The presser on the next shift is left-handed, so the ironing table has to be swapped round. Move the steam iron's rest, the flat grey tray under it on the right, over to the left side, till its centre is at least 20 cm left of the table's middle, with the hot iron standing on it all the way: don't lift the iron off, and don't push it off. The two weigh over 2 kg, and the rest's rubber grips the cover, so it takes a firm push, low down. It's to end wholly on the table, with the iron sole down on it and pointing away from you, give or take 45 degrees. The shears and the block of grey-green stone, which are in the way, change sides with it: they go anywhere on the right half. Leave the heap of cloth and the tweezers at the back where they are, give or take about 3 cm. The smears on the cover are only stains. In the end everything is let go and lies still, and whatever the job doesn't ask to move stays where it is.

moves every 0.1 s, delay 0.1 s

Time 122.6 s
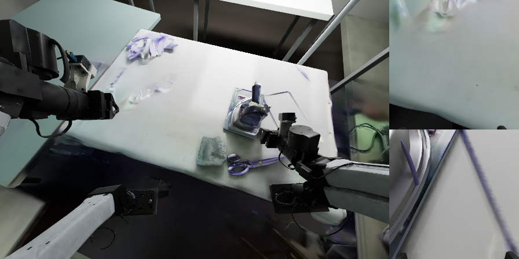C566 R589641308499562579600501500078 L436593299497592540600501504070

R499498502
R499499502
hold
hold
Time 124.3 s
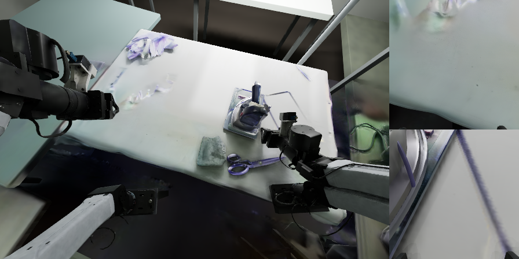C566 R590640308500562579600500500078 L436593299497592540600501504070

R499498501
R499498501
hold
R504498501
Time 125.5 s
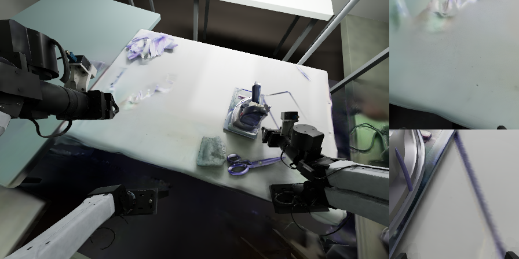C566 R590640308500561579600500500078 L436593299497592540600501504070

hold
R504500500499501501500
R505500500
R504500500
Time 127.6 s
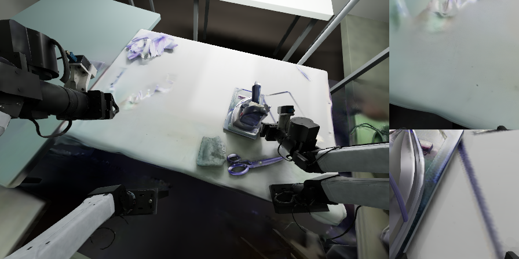C566 R589641316497561579600502502077 L436593299497592540600501504070

R365478487499446530500
R500500500500500500500
R500500500500500500500
R502501499500497502500
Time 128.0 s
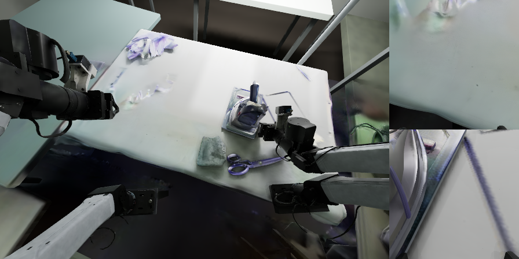C566 R588641315497561579600501502078 L436593299497592540600501504070

R501501499500497502500
R500500499500497501500
R482499498502492504500
R466497499504488507500
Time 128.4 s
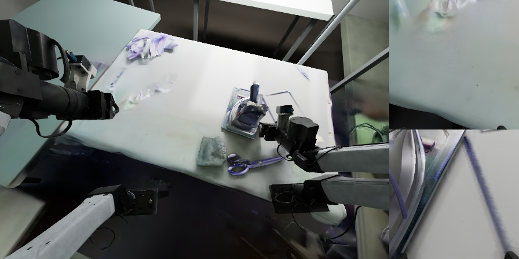C566 R588641316494562578600503505078 L436593299497592540600501504070

R426489491503470517500
R386482483501451527500
R372477484501447530500
R500500500500500500500
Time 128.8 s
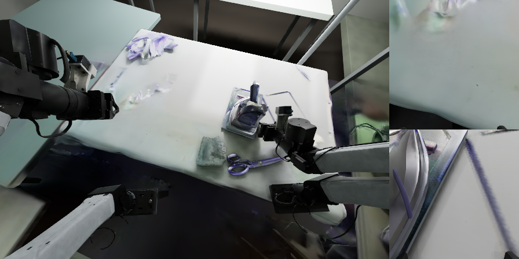C566 R587641315495560579600503504078 L436593299497592540600501504070

R500500500
R501501500500497501500
hold
R485499501502495504500
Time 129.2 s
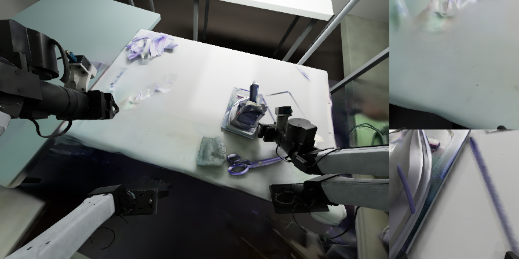C566 R587641315494561579600503505078 L436593299497592540600501504070

R466496501504492507500
R425486495503473518500
R385476489502453529500
R370471490502448532500
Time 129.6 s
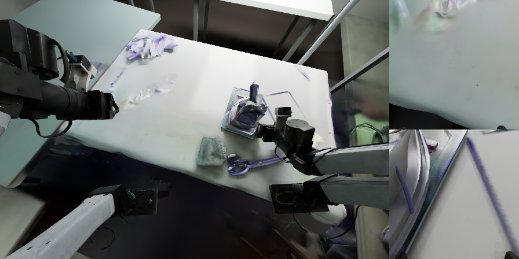C566 R587641315497560580600502502078 L436593299497592540600501504070

R357465492503445534500
R500500500500500500500
R500500500500500500500
R502502500
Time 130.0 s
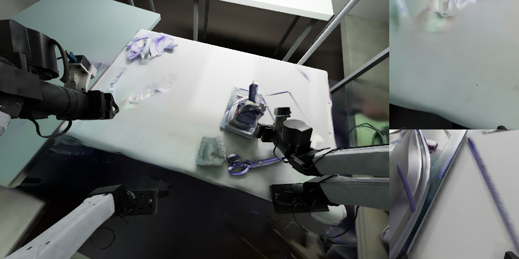C566 R586641314498560580600502501078 L436593299497592540600501504070

R498501499500497501500
hold
R482499500502493504500
R466497501503488507500
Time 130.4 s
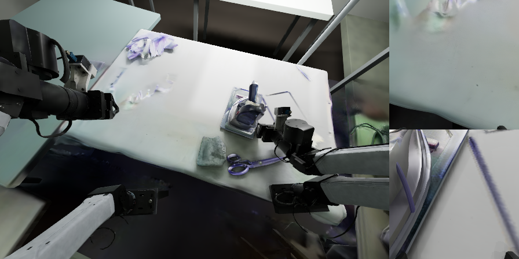C566 R586641314497560580600502503078 L436593299497592540600501504070

R425486495503470518500
R382475489502450529500
R368470490502446532500
R354465491503443534500
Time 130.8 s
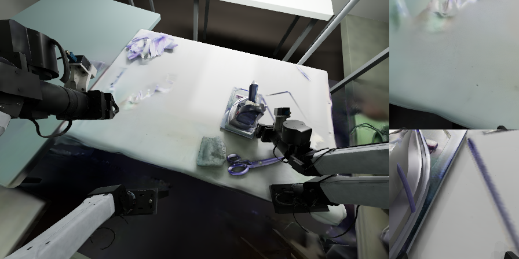C566 R585641314498559581600502501077 L436593299497592540600501504070

R500500500500500500500
R500500500500500500500
R502501500
R499501499500497501500
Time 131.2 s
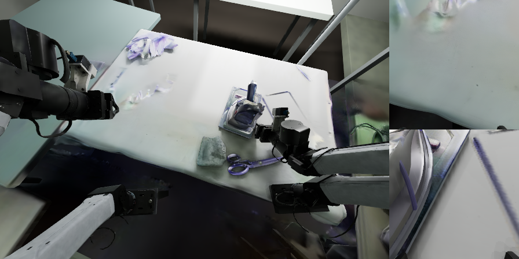C566 R584641314497559580600502502078 L436593299497592540600501504070

hold
R498500499
hold
R504498496502502500500
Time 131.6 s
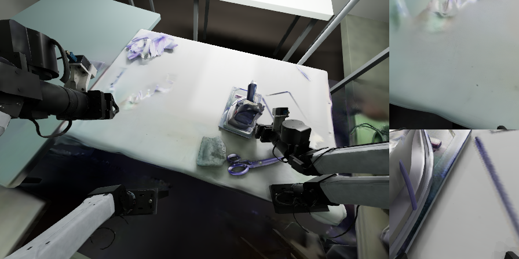C566 R584641314496560580600502503078 L436593299497592540600501504070

R509496492503505499500
R512496501506505499500
R514495512510505499500
R510497520510504499500
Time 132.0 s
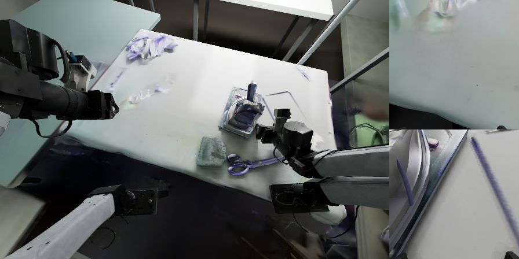C566 R586641314498557582600502501078 L436593299497592540600501504070

R506496523509503499500
R499498515506501499500
R494500509503501499500
R481500500502495502500
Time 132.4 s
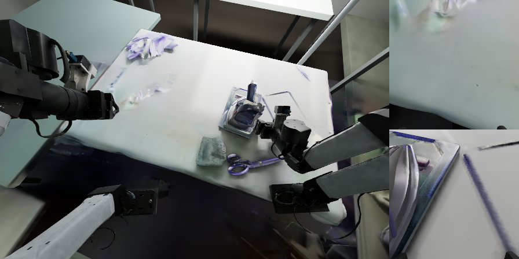C566 R587641320499551586600502500078 L436593299497592540600501504070

R471500496501489505500
R424492489500467515500
R376484482499444526500
R356478480499437529500
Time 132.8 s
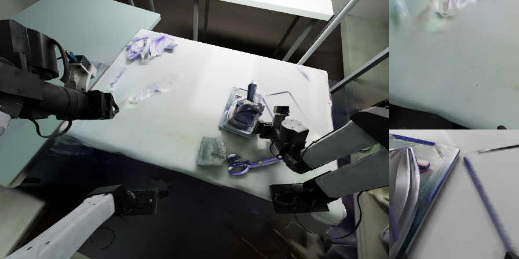C566 R586641320501550586600501498077 L436593299497592540600501504070

R338471477500431532500
R359477489500446526500
R380483501500460520500
R417489506500475513500
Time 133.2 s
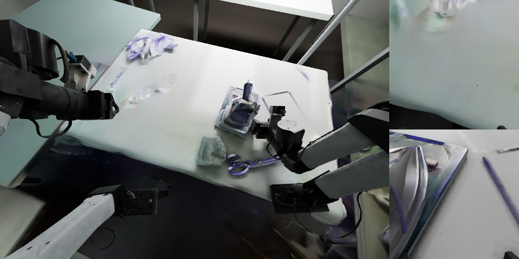C566 R581641319495551586600504504077 L436593299497592540600501504070

R500500500500500500500
R500500500500500500500
R492497499500497502500
R493496499
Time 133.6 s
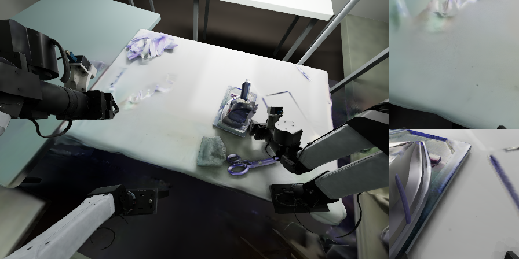C566 R579641319494551586600503505078 L436593299497592540600501504070

R479495499501498503500
R466495499502499505500
R416483494503477517500
R366470491503451529500
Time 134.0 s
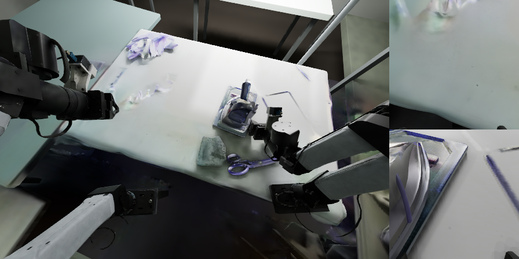C566 R579641318500550586600500500078 L436593299497592540600501504070

R345463490503441534500
R326455487503434538500
R500500500500500500500
R500500500500500500500
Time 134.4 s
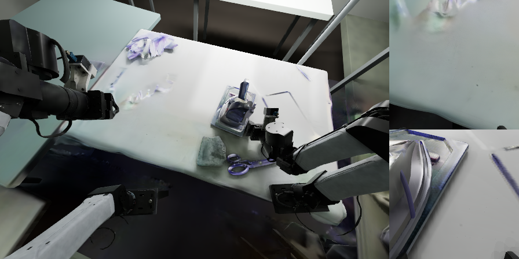C566 R576641318501550586600500499078 L436593299497592540600501504070

R497500500
R494500500500497502500
R499498496501501501500
R504496492502505501500
R508497500501506501500
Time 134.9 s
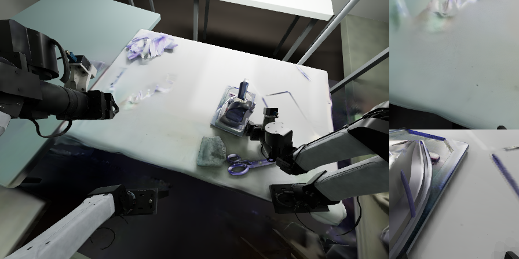C566 R576641317501550586600500499078 L436593299497592540600501504070

R511497508501505501500
R511500515501504500500
R506501518
R496504512
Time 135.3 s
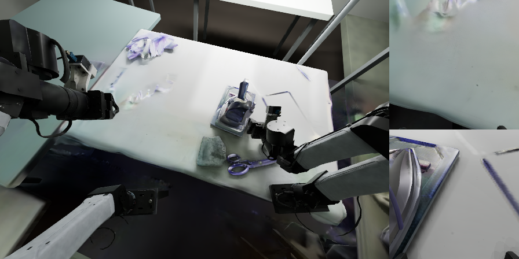C566 R578640320504549587600501495078 L436593299497592540600501504070

R491503507
R478501501500494504500
R465498499501489508500
R414484494502467519500
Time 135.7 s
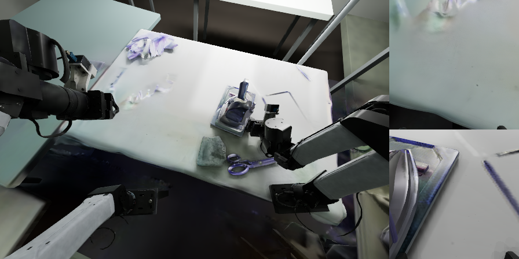C566 R578641322505549587600500494078 L436593299497592540600501504070

R363471490503445531500
R342464487503438535500
R323456485503431538500
R348466495502446531500
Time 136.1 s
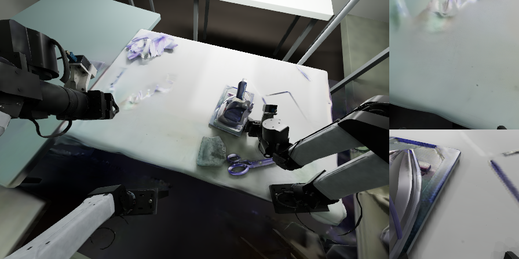C566 R573641322500549587600503498077 L436593299497592540600501504070

R500500500500500500500
R500500500
R493498498
R490498497500496502500
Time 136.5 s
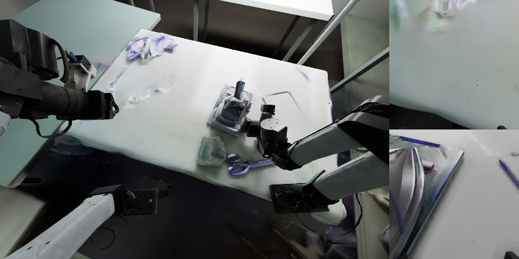C566 R573641321501549587600502497078 L436593299497592540600501504070

R491498497500497501500
R476497498500495504500
R461496499500492506500
R409481494501470518500
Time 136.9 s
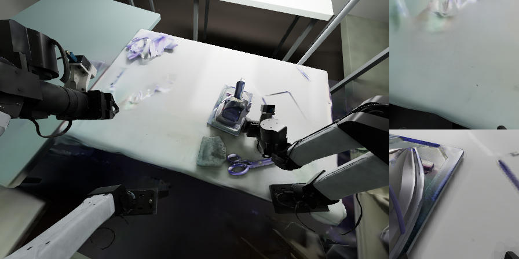C566 R573641321503549587600501496078 L436593299497592540600501504070

R357466490502446532500
R336459487502438537500
R315451484502431541500
R340463494501445534500
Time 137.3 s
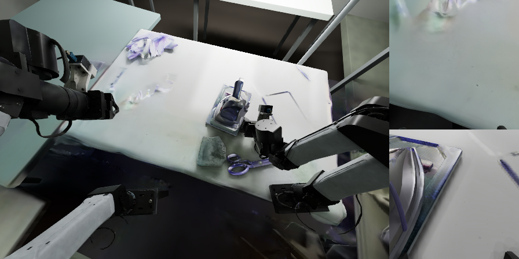C566 R571641321504549587600501495077 L436593299497592540600501504070

R500500500500500500500
R500500500500500500500
R492498498500497502500
R489498497500497502500
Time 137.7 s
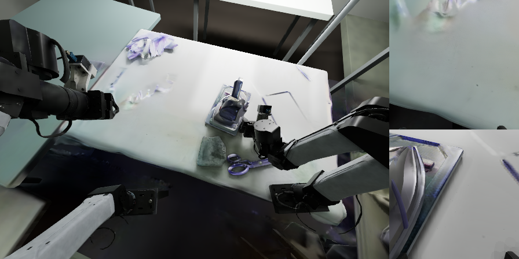C566 R571641321505549587600500495078 L436593299497592540600501504070

R491498497500497502500
R476497499500494505500
R460497500499490509500
R408480495500469522500
R355464490502447536500
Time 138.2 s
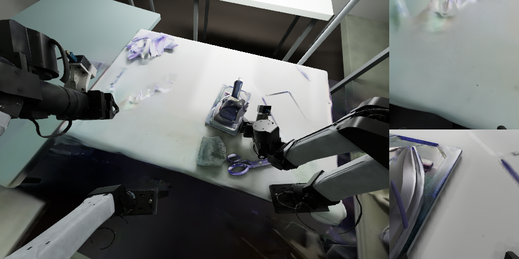C566 R571641320507548587600499493078 L436593299497592540600501504070

R334455488502439540500
R313447484503433544500
R338460495501447536500
R367473506500463528500
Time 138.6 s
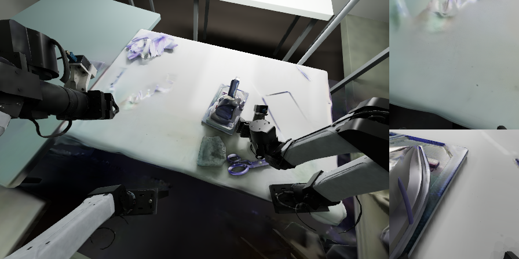C566 R566641320502549587600502497077 L436593299497592540600501504070

R500500500500500500500
R500500500500500500500
R494498497500497502500
R491498496500497502500
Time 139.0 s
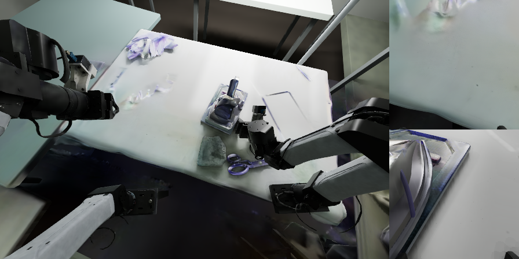C566 R565641320501550587600502497078 L436593299497592540600501504070

R499495493500504500500
R503493488501509498500
R508494498501509498500
R515496512501508498500
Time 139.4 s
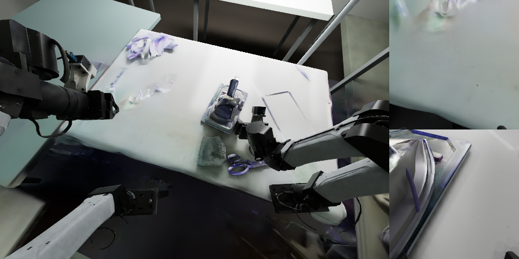C566 R564640318503550586600501496078 L436593299497592540600501504070

R515498522501506499500
R511501524501504499500
R499504515
R491505507
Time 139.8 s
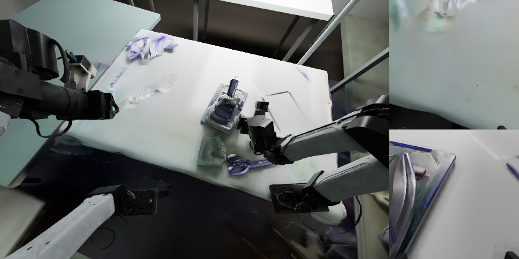C566 R568640324509550586599501490078 L436593299497592540600501504070

R476501501501494504500
R464497499501489508500
R410480496502469522500
R357463493504448536500
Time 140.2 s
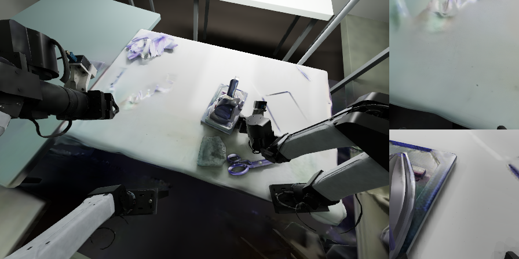C566 R568641325510549586599500489078 L436593299497592540600501504070

R335455490504442541500
R313446487504436545500
R500500500500500500500
R500500500500500500500
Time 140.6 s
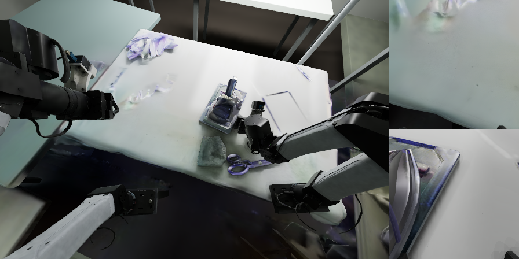C566 R566641324507550586600500491078 L436593299497592540600501504070

R497500500
R495499500
R479498501501495505500
R464497502502492509500
R410479499503472523500
R357462495504451537500
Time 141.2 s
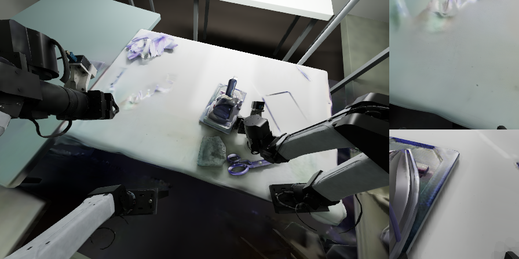C566 R566641324509550586600500490078 L436593299497592540600501504070

R334453493504444542500
R313445490504437546500
R500500500500500500500
R500500500500500500500
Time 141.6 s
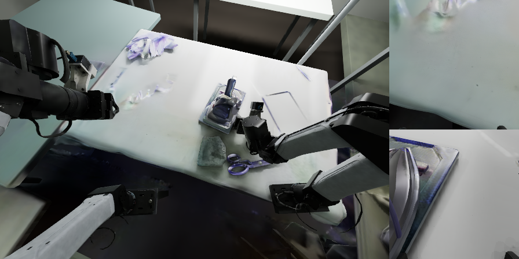C566 R565641324508550586600500490078 L436593299497592540600501504070

R496500500
R493500499500497501500
R479498501501493505500
R463496502501488509500
R409479498502468523500
R356461493503448537500
R334453490504442542500
R312444487504436546500
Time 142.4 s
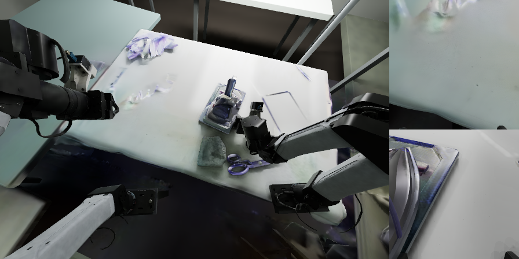C566 R563641324507550586600501491077 L436593299497592540600501504070

R339458497503450537500
R500500500500500500500
R500500500500500500500
R493498498
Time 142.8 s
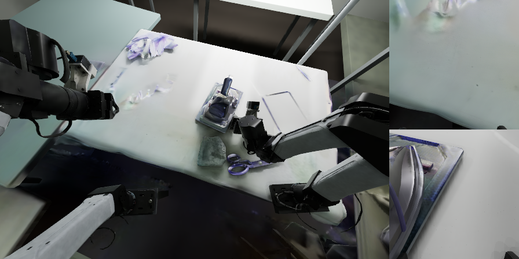C566 R560641324505550587600502493078 L436593299497592540600501504070

R490498497500497502500
R476496498500496505500
R460494499501494508500
R406476494501475523500
R352458490502454539500
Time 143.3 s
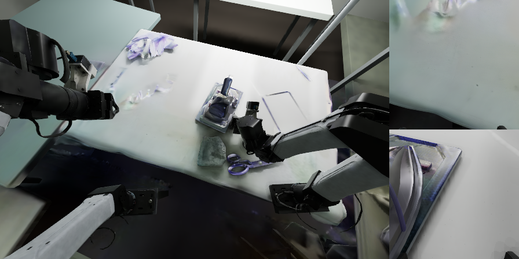C566 R560641324508550586600500491078 L436593299497592540600501504070

R330449488502446545500
R309440486503439550500
R339455495502453541500
R378469505501469529500
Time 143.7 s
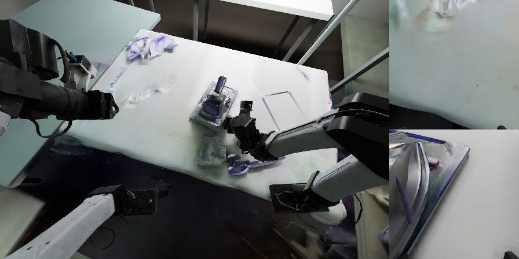C566 R548641325497552586600506501077 L436593299497592540600501504070

R430480507502487517500
R480491508502501508500
R502497506502506501500
R517502505502510496500
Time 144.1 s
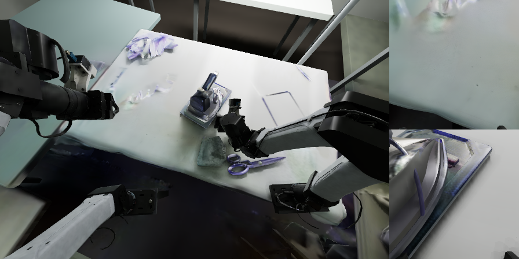C566 R541641326492552585600508504077 L436593299497592540600501504070

R525501505503512493500
R532501504503515491500
R529502502502513492500
R522503500501510493500
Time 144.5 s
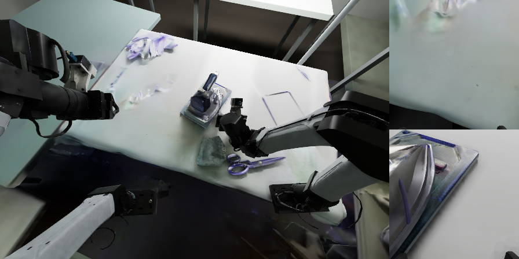C566 R545640327501550586600505496078 L436593299497592540600501504070

R514503499501507495500
R511503499500505496500
R510503499500504496500
R509504499500504497500
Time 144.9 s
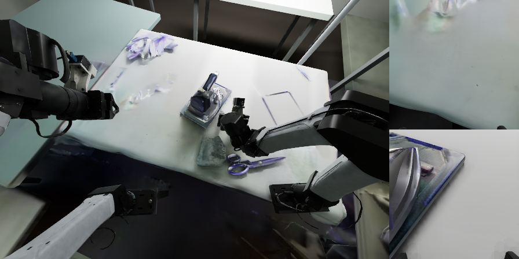C566 R546640327504550587600503494078 L436593299497592540600501504070

R508503499500504497500
R506503499500503498500
R503501500
hold
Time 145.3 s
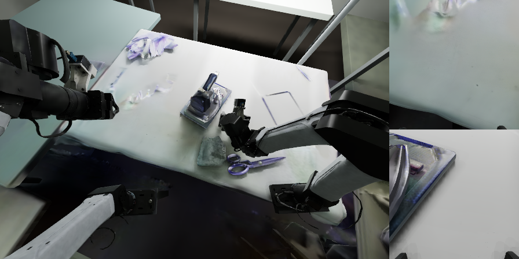C566 R549641327508549587600500491078 L436593299497592540600501504070

hold
R498499506500504500500
R498498511500508500500
R498498512500510500500
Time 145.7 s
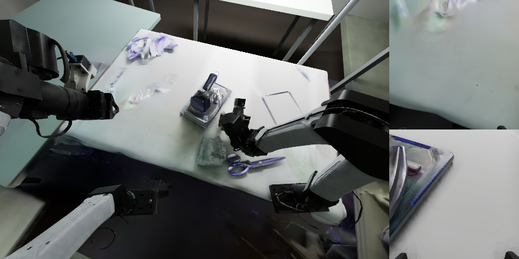C566 R548640329511549587599500488078 L436593299497592540600501504070

R501499510499510500500
R503503505498507499500
R502505502498504498500
R500506501498502498500
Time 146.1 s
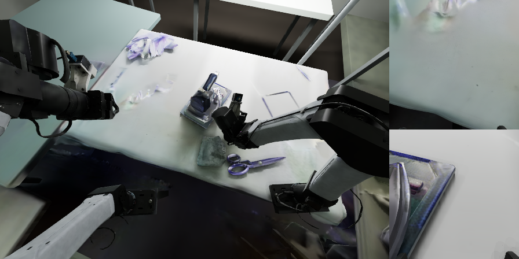C566 R546639332516549586598502480078 L436593299497592540600501504070

R497505502
R482501504500496505500
R468497504500492510500
R412479503502474529500
